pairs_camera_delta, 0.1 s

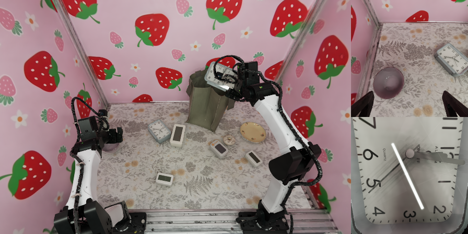R 288 -162 802, 11 -33 94, 37 -86 -35, 93. L -307 70 811, 1 -16 99, 100 -2 -2, 95. Camera 886, -2 -65 -76

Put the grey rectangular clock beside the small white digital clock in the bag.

R: position x=+9 y=-40 z=+6 rotation rx=+4.2 ry=+9.4 rz=-6.8 grip=-41 | L: rotation rx=-0.1 ry=+0.0 rz=-0.1
